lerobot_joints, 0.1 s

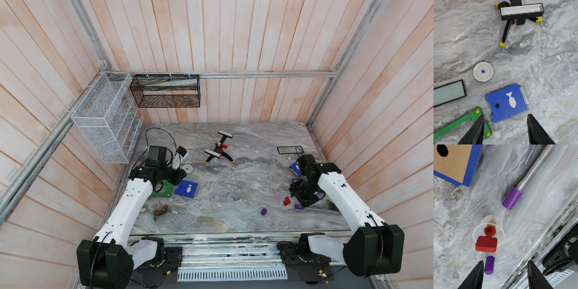R joints 3 71 55 -75 -1 68, 182 -294 111, -2 2 -100, -91 -41 1, 47. L joints -8 68 58 -45 16 22, 299 213 178, 49 -35 -79, -58 -81 0, 47. Camera -117 59 880, 63 -1 -78, -2 -100 0
{"right_j1.pos": 2.6, "right_j2.pos": 70.7, "right_j3.pos": 54.7, "right_j4.pos": -74.7, "right_j5.pos": -0.9, "right_j6.pos": 68.5, "right_grip.pos": 51, "left_j1.pos": -8.2, "left_j2.pos": 68.1, "left_j3.pos": 57.7, "left_j4.pos": -44.8, "left_j5.pos": 16.3, "left_j6.pos": 21.9, "left_grip.pos": 50}

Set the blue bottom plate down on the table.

{"right_j1.pos": -3.4, "right_j2.pos": 70.5, "right_j3.pos": 52.2, "right_j4.pos": -71.3, "right_j5.pos": -1.0, "right_j6.pos": 76.0, "right_grip.pos": 51, "left_j1.pos": -8.2, "left_j2.pos": 68.1, "left_j3.pos": 57.7, "left_j4.pos": -44.8, "left_j5.pos": 16.3, "left_j6.pos": 21.9, "left_grip.pos": 51}
